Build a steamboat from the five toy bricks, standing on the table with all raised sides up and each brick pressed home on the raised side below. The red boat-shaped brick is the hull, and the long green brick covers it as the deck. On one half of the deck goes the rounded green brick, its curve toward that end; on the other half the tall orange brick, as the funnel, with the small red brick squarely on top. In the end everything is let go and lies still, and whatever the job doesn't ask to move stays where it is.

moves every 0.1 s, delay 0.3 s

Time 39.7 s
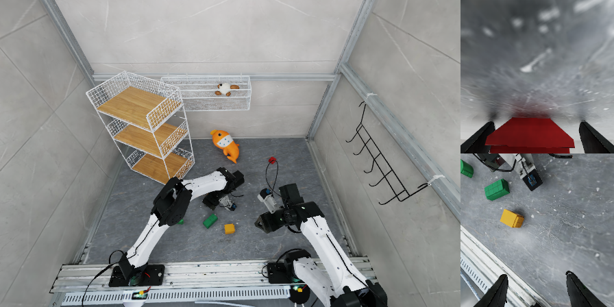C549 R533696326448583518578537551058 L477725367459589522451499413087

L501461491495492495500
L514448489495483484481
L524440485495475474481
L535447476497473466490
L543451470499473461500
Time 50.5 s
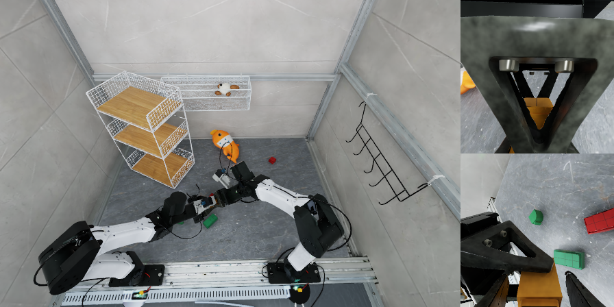C549 R483691344420559490547572551057 L485693345577540550538535414032

R500498499500499500469
R500498499500499500469
R500498499500499500469
R500498499 L500501500500500500526
R500498499 L500501500500500500526
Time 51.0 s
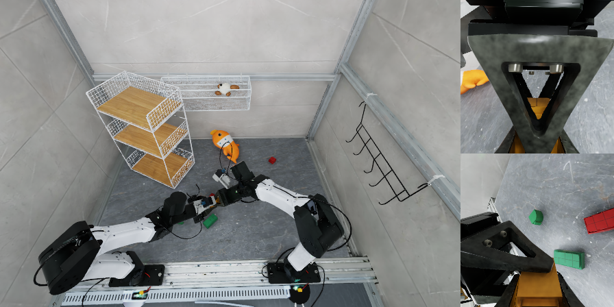C549 R483691344420559490547572551033 L485693345577540550538535414032

R500498499 L500501500500500500523
R499497501
R499496502
R498496502
R498496502
R499498501
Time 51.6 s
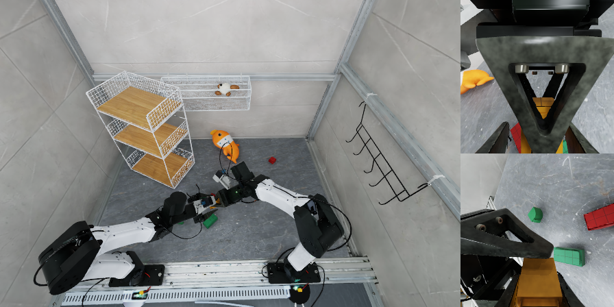C549 R484691343421560489548572550033 L485693345577540550538535414057

R513497499500501497490 L494504492498502502500
R526496497499503493490 L488507483495503504500
R531502499502500482490 L476509468492512506500
R532507504507497473490 L468509457489520508500
R521516507509494467490 L453518457485528509511
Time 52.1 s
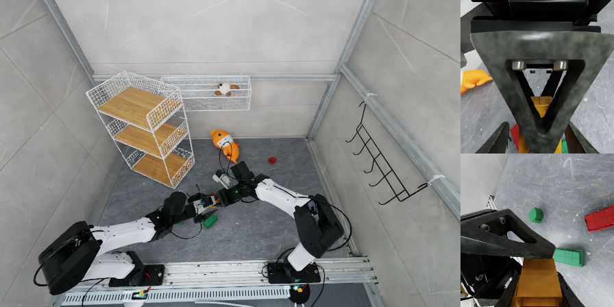C549 R485691342422561488548571551032 L484693344577541549537534414057

R516529506507493463490 L444529456481534510511
R512539500504493460490 L438539464478534513506
R512539499503494459490 L442535467479535513500
R513534500504496460490 L444531472480534513500
R514530501505497460490 L443530475481533514500
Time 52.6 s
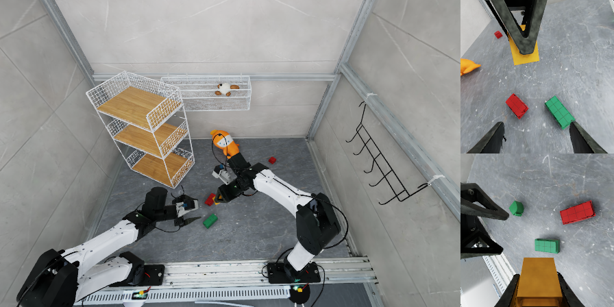C549 R488691346444583493562548562032 L463698339579555528517525404067

R511530500505498462490 L453524483484522510500
R508530499505498463490 L463520490487513507500
R504529496503499471490 L480510486490507504500
R502528493502499479490 L491503486492505502500
R506526491500501486490 L498498484493504501500
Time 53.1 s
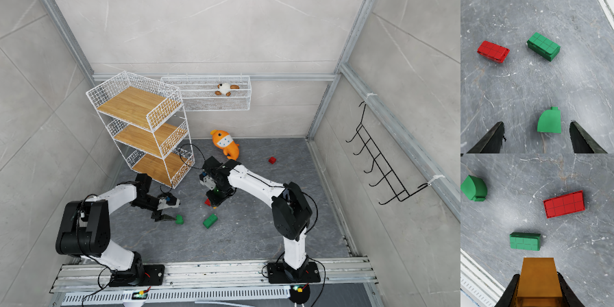C549 R484700347481598497568516572032 L440711342571570498491506401067

R507524492500503490490 L500497485493503500500
R507522493500504492490 L501497486493502500500
R507524493500504492490 L501496487493502500500
R509522494499503492490 L501497488493501500500
R510519496499503493490 L501497490494501500500
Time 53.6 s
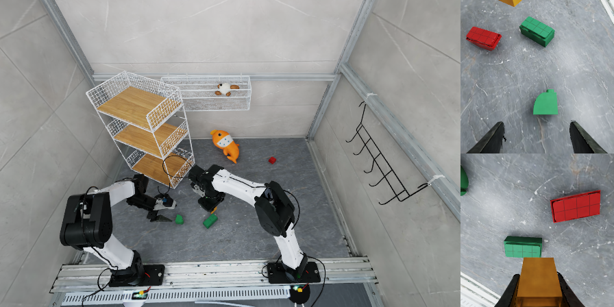C549 R481706344492600498567507574032 L438713341570572495487505401067

R511517497499503493490 L501499492495501500500
R512515497499503493490 L501500495497500500500
R512515497499503493490 L501500498
R512515497499503493490
R511513498499503494490
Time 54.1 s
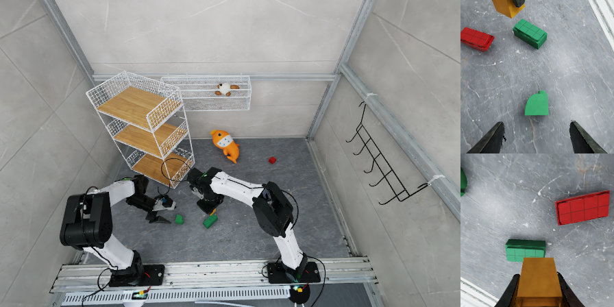C549 R480708344492600498567506574032 L438712339569571490487500401067

R507508499500502496490
R504503499
hold
hold
R499498500
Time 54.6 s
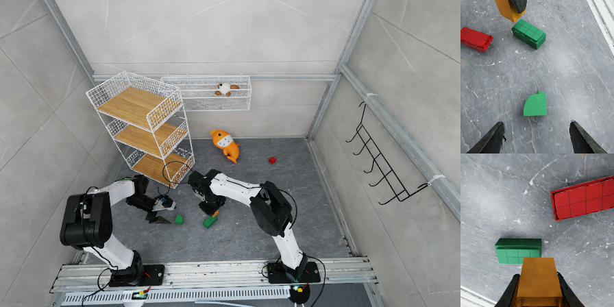C549 R483712343498600498569503572032 L438712338569571490487500401067

R499498500
R499498500
R499498500
R499498500
R499498500
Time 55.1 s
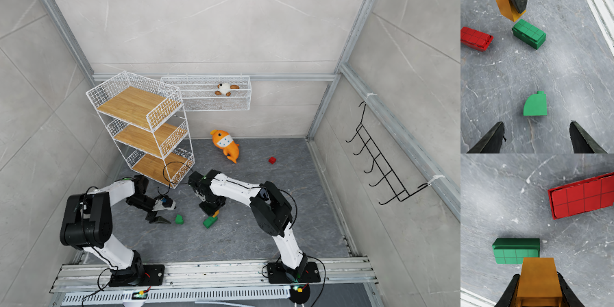C549 R484712343499600498569502572032 L438712338569571490487499401067

R499498500
hold
R499498500
hold
R499498500
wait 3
R499498500500507500490
R499497500500515500490
R499495500500528499490
R500494501500539499490
R500493501500547499490
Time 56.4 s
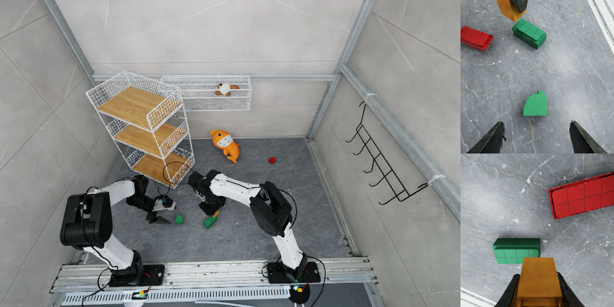C549 R483712343499600498572502570032 L438712338569571490487499401067

R500492502500551499490
R501491502500553498490
R501490502499554498490
R502492503499555498490
R504494502499555498490
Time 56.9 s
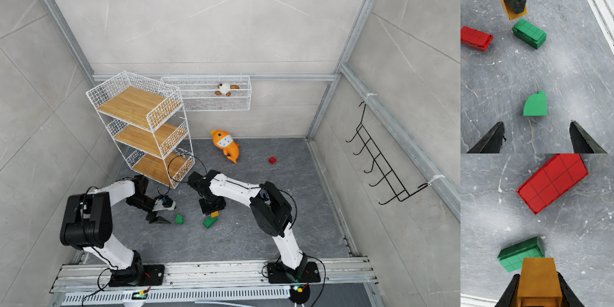C549 R483711342499600498597502526032 L438712338569571490487499401067

R505496503498556498490
R506497504498556499490
R506497504499549499490
R505497503499541499490
R504501501499528499490
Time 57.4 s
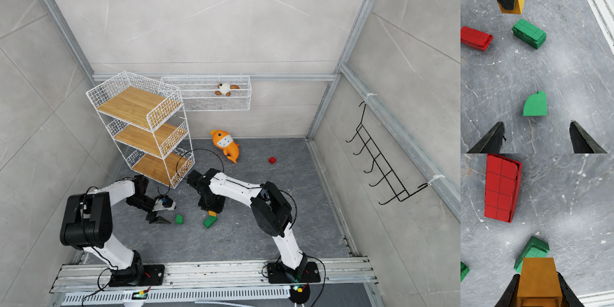C549 R483709343499600498593500464032 L438712338569571490487499401067

R502505499499518499490
R501508498499510500490
R501511497499506499490
R503510497499504499490
R502507498499503499490
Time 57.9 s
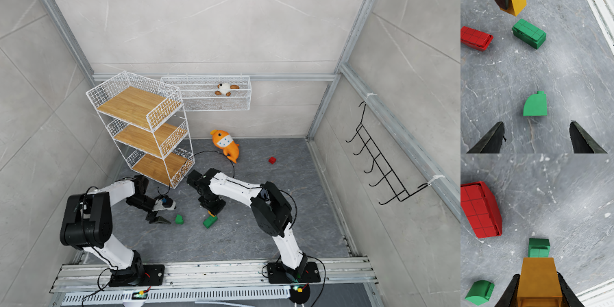C549 R483710343498600498577500436032 L438712338569571490487499401067

R503506498
R502504498
R503504498
R503504498
R503504498
